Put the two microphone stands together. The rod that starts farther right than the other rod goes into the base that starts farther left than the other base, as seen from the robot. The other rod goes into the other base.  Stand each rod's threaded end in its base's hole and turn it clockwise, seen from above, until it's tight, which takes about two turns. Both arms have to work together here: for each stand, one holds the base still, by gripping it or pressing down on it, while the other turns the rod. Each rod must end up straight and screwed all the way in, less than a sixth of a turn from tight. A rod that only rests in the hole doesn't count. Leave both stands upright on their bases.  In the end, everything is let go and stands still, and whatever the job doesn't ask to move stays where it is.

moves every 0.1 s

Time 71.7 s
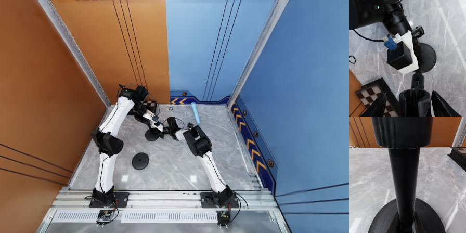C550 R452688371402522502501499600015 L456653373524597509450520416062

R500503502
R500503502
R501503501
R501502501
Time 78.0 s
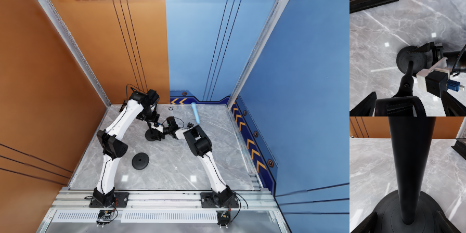C550 R453691371405530501500498600078 L456654373494598521599508491090

R506513500495502497500 L493493503510415482500
R506513500496502497500 L493494503510415482500
R506513500495502497500 L494494503510414481500
R506513500496502497500 L493494503509431486477
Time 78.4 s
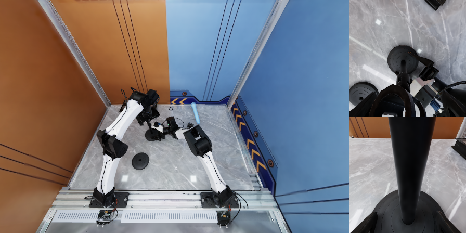C550 R453691371405530501500498600078 L456654373494597521577491563085

R506513500496502497500 L493494503508449490477
R506513500495502497500 L493494503506469495487
R506513500495502497500 L493494503505482498500
R506513500495502497500 L493491503505489500500
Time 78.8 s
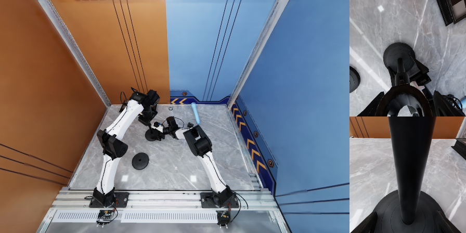C550 R453691371405530501500498600078 L456655373493598521553485584068

R506513500496502497500 L493491502505493501500
R506513500496502497500 L493491502504496502500
R506513500496502497500 L493491502504497502500
R506513500496502497500 L493490502504498502500
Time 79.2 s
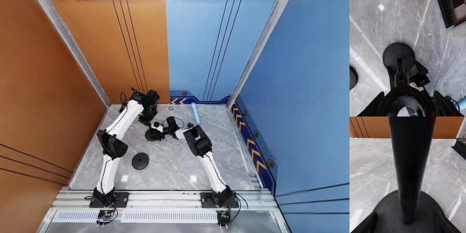C550 R453691371405530501500498600078 L456655373493597522549485586068

R506513500495502497500 L494490502504499502500
R506513500495502497500 L495491501503499502500
R506513500496502497500 L496494500
R506513500496502497500 L498498500
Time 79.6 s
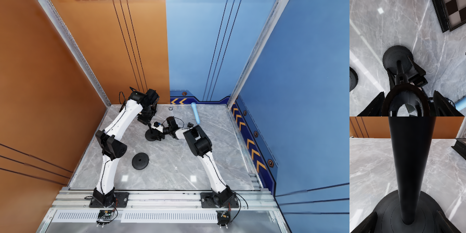C550 R453691371405530501500498600078 L454653374491597525548483586068

R506513500495502497500
R506513500495502497500
R506513500496502497500
R506513500496502497500
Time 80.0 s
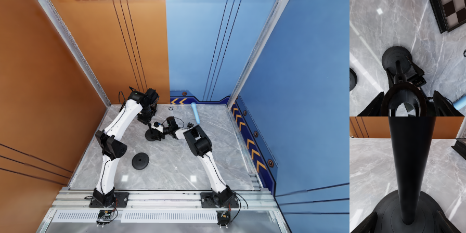C550 R453691371405530501500498600078 L454652374491596526548481586068

R506513500495502497500 L500502499
R506513500495502497500 L500503499
R506513500496502497500 L500503500
R505514499496502496500 L499503498499500500484
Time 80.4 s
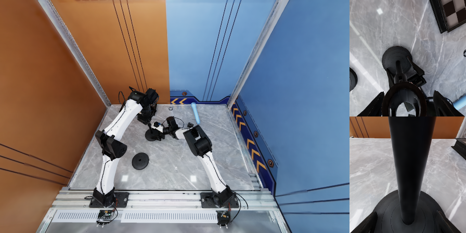C550 R453691371405530501500498600078 L454652374491596526548482586064

R504515499496502496500 L499503497499500500484
R504515498497502496500 L499503497499500500483
R503516498497502496500 L499500498500500500491
R503516498497502496500 L500497499501500499487
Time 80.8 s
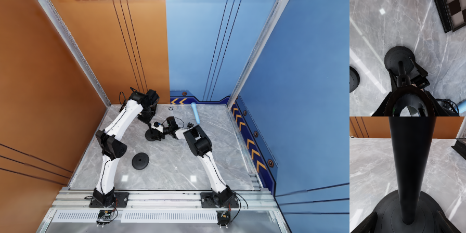C550 R453691371405530501500498600078 L454654373490597523549484586042

R503516498497502496500 L500496499501500499492
R503516498497502496500 L500497499501500499495
R503516498497502496500 L501498500
R503516498497502496500
